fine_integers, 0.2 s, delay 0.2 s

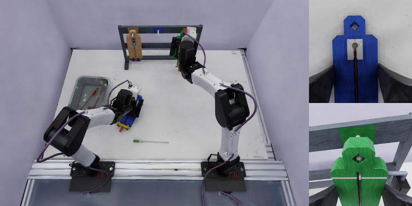R 567 -122 208, 98 -4 -20, -6 -99 -9, 72. L 315 132 19, 64 -27 -72, -39 -92 0, 72. Camera -148 8 966, 46 1 -89, 0 -100 -1
56723,-12157,20836,-24000,1621,-19683,7187,31499,13187,1873,27227,-5567,11070,7163

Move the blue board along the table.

56973,-12141,20939,-23995,1592,-19736,3110,31554,13152,3359,27195,-5558,11109,3142
